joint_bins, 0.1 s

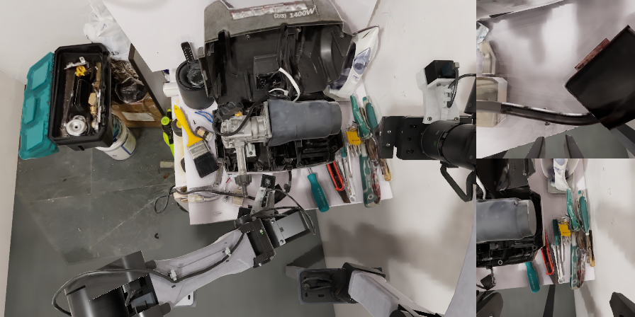R joints -14 77 100 -84 -7 -11, 280 -275 308, 48 1 -88, -1 -100 -2, 92. L joints -68 92 50 -33 -19 -54, 175 -34 34, 41 -9 -91, -21 -98 0, 18. Camera 79 28 817, 30 -1 -96, -2 -100 1

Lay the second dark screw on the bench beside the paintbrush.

128 128 128 128 128 128 255 131 128 126 131 130 132 46
